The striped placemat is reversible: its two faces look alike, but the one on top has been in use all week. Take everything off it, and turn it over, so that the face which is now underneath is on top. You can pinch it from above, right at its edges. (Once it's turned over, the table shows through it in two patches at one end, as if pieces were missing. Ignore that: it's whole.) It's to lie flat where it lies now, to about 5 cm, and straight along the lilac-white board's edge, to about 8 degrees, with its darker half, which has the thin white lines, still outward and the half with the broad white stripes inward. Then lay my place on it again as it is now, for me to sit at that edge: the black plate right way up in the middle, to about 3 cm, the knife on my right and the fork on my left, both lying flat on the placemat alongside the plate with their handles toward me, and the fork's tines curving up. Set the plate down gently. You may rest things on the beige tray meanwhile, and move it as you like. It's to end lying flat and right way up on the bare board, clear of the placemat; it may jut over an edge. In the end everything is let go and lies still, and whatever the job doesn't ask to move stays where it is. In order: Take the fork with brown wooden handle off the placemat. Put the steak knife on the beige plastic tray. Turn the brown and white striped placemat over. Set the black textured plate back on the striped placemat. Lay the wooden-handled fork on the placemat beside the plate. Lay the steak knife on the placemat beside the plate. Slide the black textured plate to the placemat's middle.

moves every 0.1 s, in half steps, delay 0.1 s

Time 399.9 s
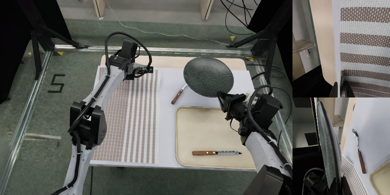C561 R571660348467539586513592463006 L480686398504582557495558418010

L486496511505496503492
L483496508503494503492
L483496508503494503492
L483496508502494501492
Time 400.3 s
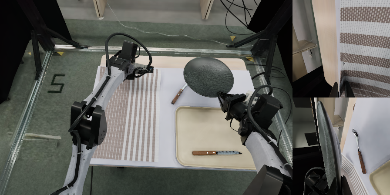C561 R571660348467539586513592463006 L480686399504581559495559420010

L485496508502494501492
L487496507
L489496507
L493496506
L497494503
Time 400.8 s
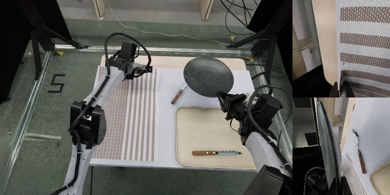C561 R571660348467539586513592463006 L479687400503580559495559420010

L499496502
L500496502
L500496502
L502496501
L502496501
L502496501
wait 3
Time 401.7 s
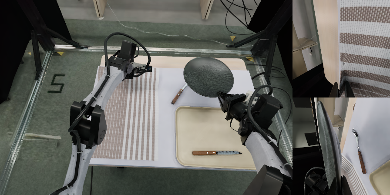C561 R571660348467539586513592463006 L478686400502580560496560420010

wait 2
L502500500500502500516
L502500500500502500516
L500500500500502500513
hold
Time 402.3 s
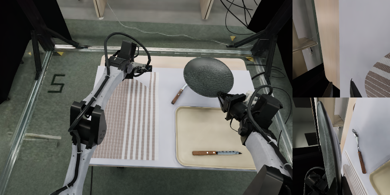C561 R571660348467539586513592463006 L478686400502580560496560420024

hold
hold
L498484484
L499466469
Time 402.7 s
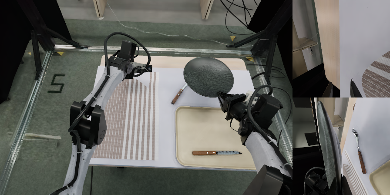C561 R571660348467539586513592463006 L478686400502580560496560420024

L496434458
L502380463506500499500
R476502503500494500494 L505346470512500497500
R452504507500488500494 L504344474513498495500
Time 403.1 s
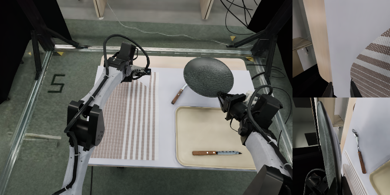C561 R571660348467539586513592463006 L476685395500583556495555417024

R412510512500476502494 L492366473510492491500
R376514516500466502494 L481382470509486488500
R349518512500460502494 L457396457508472480507
R335524505499456502494 L433410442504460472507
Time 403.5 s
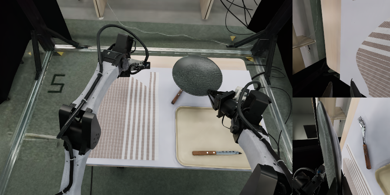C561 R558660350457538582518592466006 L475671391501582557500557418026

R332522492499456502494 L397426427500444463511
R331520482497456503494 L377438420498432455508
R337524468497458503494 L373446412496426448511
R339526459496458501494 L378450409497424443507
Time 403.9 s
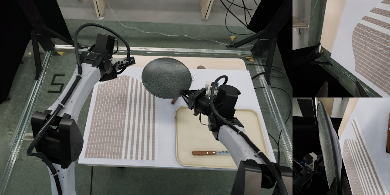C561 R530661350438537569525593473006 L456664380496584554532553421039

R347538449494460501494 L397454417500430447509
R355544443494460501494 L413460424501436451506
R383556449494468501494 L443466441501452459505
R406562456494474501494 L462472451501464467500
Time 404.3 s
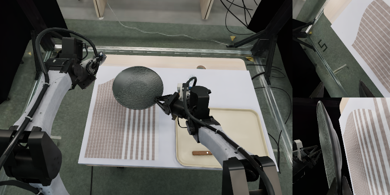C561 R505665343424537553531593480006 L436659369495586551569540440050

R437570467494482499494 L490478465501480477500
R457576473494488499494 L504482472501490485500
R475584481494494499494 L512482479502498489500
R486590485494496499494 L512480481503500493500
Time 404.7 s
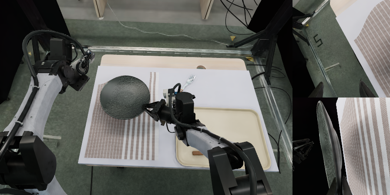C561 R495674339419536546532593484006 L431659366496586550579533449051

R491578486491498498494 L510478481503500493500
R492564483489498496494 L508478482
R491544488493498496494 L507478486
R492538492494498493494 L506488490
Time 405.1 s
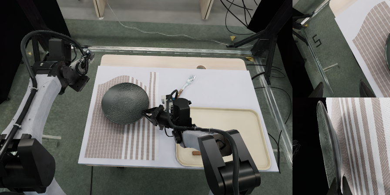C561 R495684338419538544533593481006 L432657364498586551580532450051

R492538492494498491494 L503500495
R492540494495498489494 L501506498
R491538496497498488494 L500506500
R491536498497498488494 L500504500
